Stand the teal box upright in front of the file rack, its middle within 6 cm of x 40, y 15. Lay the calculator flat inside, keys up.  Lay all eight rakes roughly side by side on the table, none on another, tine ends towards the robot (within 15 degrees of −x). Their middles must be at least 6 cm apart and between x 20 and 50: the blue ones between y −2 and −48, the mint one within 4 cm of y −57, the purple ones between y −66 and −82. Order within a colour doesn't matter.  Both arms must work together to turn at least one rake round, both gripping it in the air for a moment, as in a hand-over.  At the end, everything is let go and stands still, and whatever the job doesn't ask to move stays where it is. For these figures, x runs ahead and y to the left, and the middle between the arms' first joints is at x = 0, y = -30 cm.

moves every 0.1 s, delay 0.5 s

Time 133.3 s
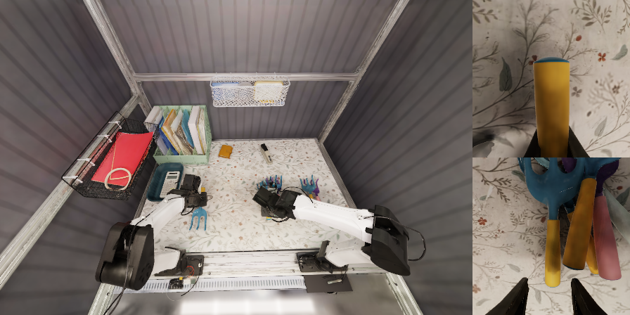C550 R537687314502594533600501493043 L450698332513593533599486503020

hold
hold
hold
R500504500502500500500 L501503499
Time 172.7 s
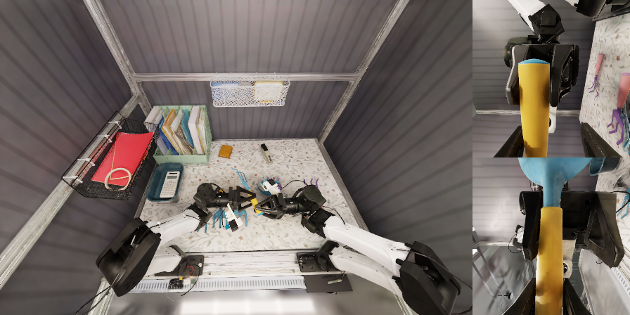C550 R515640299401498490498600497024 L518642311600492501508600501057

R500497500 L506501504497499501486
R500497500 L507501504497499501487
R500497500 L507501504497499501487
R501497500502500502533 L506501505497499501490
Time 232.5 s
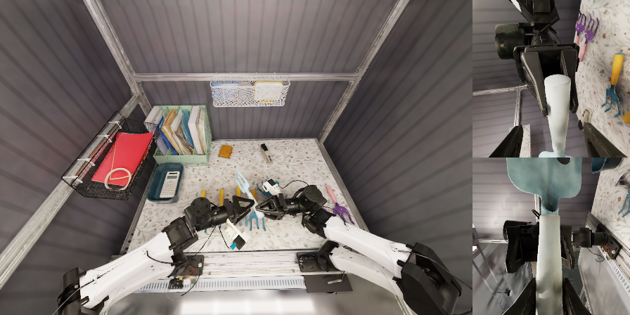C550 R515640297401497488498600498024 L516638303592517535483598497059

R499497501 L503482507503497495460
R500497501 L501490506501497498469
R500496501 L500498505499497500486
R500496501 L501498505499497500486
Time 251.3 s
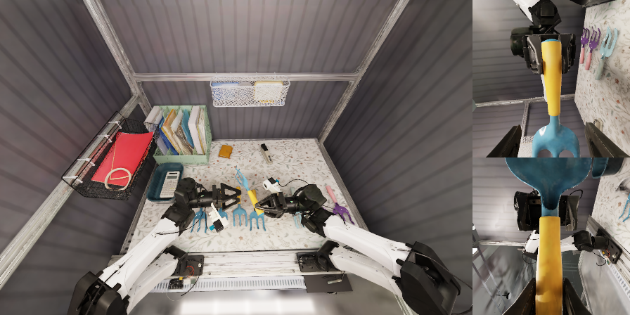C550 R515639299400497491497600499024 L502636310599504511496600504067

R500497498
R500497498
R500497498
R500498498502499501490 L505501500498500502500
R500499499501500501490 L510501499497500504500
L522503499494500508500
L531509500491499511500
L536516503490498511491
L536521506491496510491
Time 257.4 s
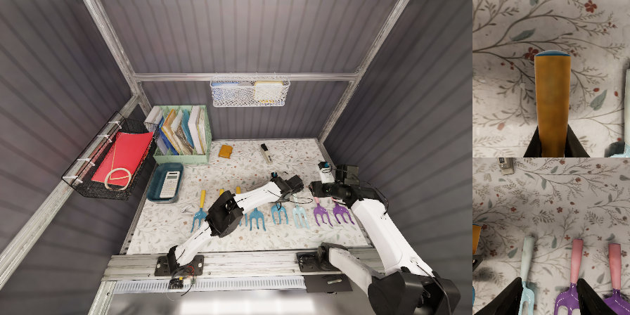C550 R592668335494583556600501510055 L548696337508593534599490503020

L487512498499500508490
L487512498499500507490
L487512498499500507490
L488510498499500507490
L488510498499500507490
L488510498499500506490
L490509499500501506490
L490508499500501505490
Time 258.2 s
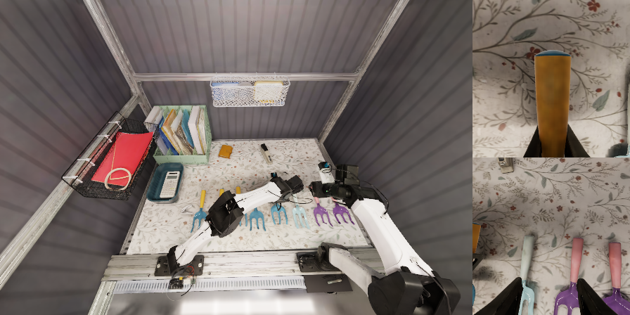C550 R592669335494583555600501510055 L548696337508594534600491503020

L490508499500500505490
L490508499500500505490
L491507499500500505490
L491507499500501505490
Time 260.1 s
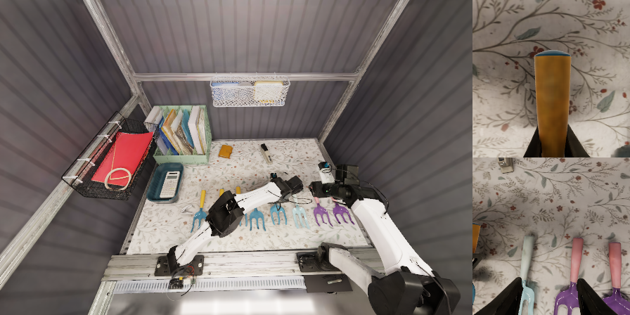C550 R592669335494583555600501510055 L547697337506594534600492503020

L491514499500501504520
L492510499500501504516
L488510497499500506500
L488504497498500506500
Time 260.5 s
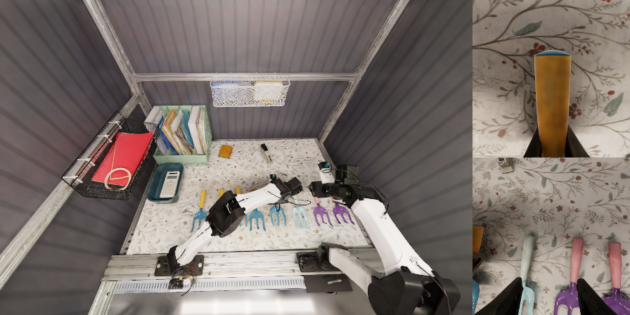C550 R592669335494583555600501510055 L547701337506594534600493504020

L488498497498501506500
L487483497498501506500
L488468498499501505500
L482456496499500505500
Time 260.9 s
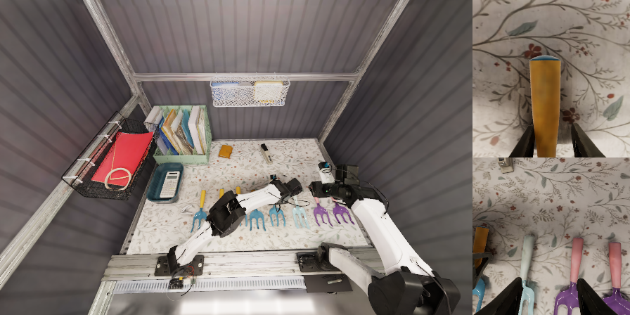C550 R592669335494583555600501510055 L548702337507593535600491503039

L474449494499500505500
L463444491499500505500
L459436491500501503500
L463443492
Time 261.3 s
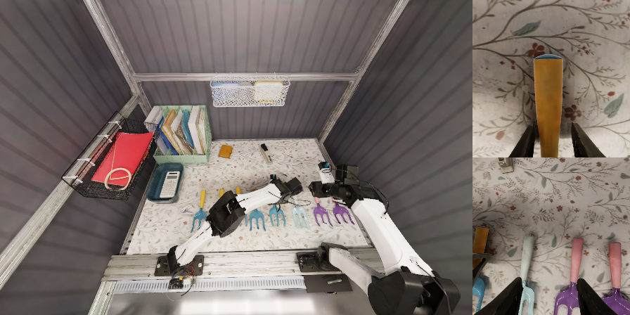C550 R592669335494583555600501510055 L547698337506594535600492503039

L466458493500501503500
L473481496499501505500
L478497497498501507500
L482502498498501507500
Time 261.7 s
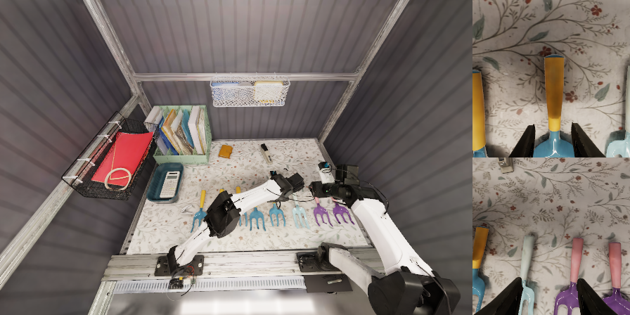C550 R592669335494583555600501510055 L543685335505594534600494503039

L484500498499501506500
L485499499499501505500
L486499500499501505500
L486499500499501505500
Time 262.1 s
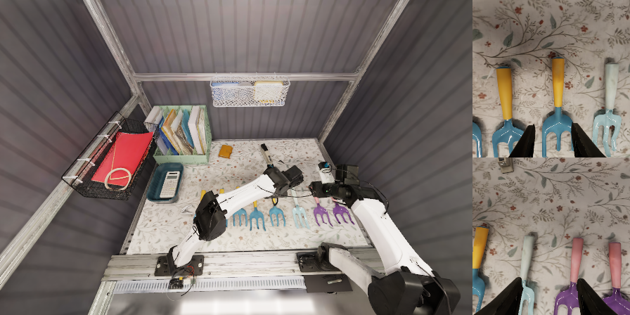C550 R592669335494583555600501510055 L538674333507594535600492503039

L487499500499501504500
L487499500500501504500
L488499500500501504500
L488498501500501504500
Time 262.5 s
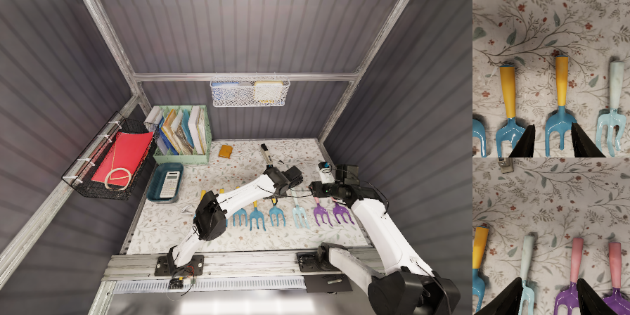C550 R592669335494583555600501510055 L538674333506594534600493503039

L488497501500501504500
L488497501500501503500
L488497501500501503500
L488497501500501503500
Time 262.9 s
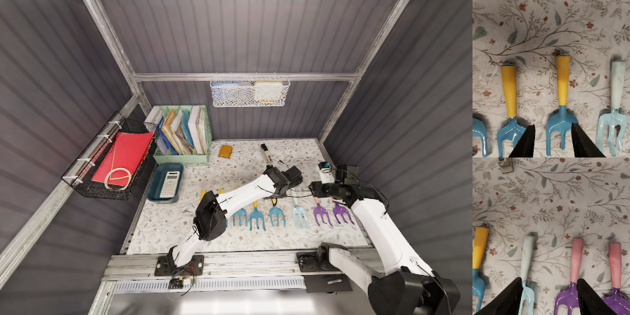C550 R592669335494583555600501510055 L537675333505594534600493503039

L489497501500501503500
L489497501500501503500
L490495501
L491495500
L491495500
L491495500
L491495500
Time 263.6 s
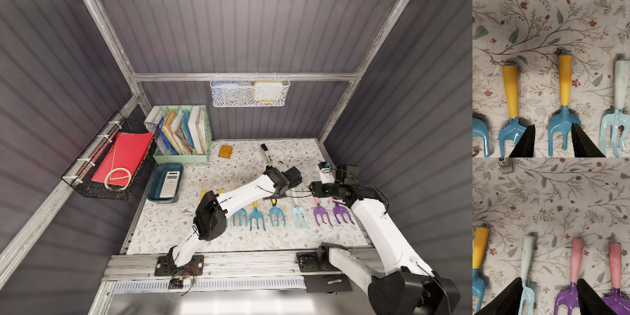C550 R592669335494583555600501510055 L537675333504594534600494503039

L491495500
L492495500
L494494500
L497496500
L498499500
hold
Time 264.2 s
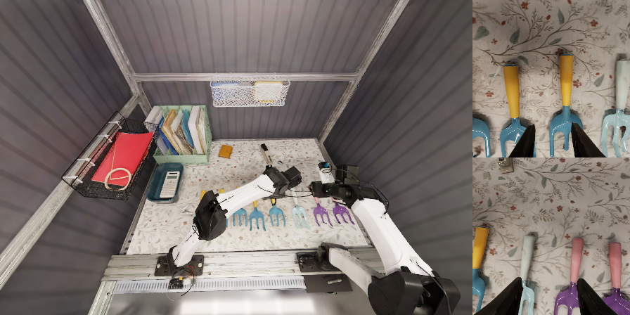C550 R592669335494583555600501510055 L536676333504594533600495502039

hold
hold
hold
hold
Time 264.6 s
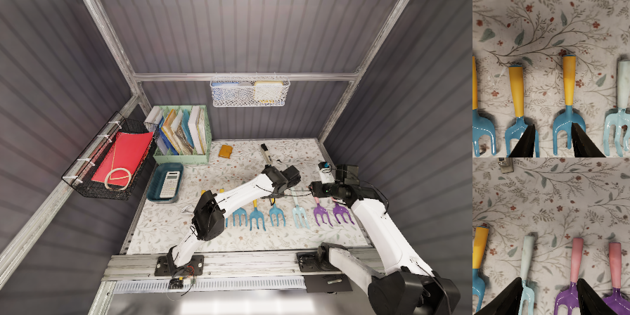C550 R592669335494583555600501510055 L535674333503594534600496502039

hold
hold
hold
hold
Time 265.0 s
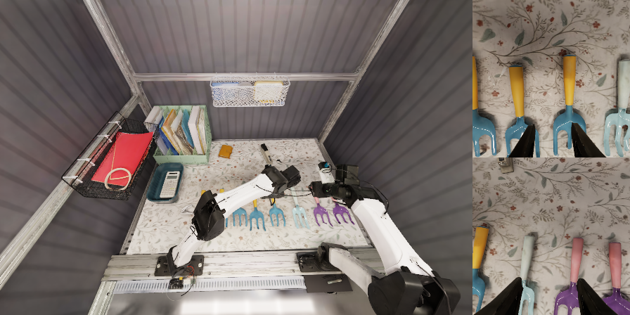C550 R592669335494583555600501510055 L535674333503594534600496502039

hold
hold
hold
hold
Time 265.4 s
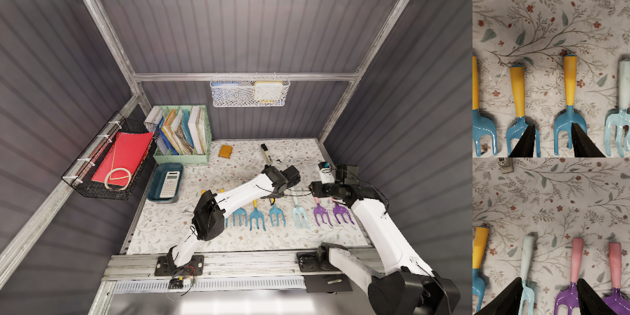C550 R592669335494583555600501510055 L534674333503594534600496502039

done
